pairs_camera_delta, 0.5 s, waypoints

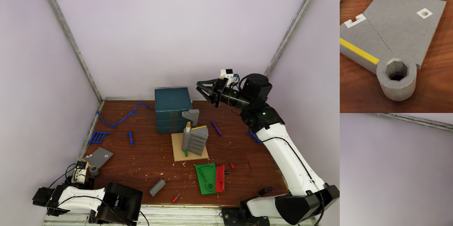R 117 -102 608, -84 -38 38, 15 52 84, 20. L -400 309 761, -8 -13 99, 98 15 10, 63. Camera 874, 0 -64 -77

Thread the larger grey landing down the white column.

R: position x=+0 y=+0 z=+0 rotation rx=+0.4 ry=+0.0 rz=+0.1 | L: position x=+2 y=+8 z=+4 rotation rx=-0.2 ry=+2.1 rz=-3.8 grip=+1
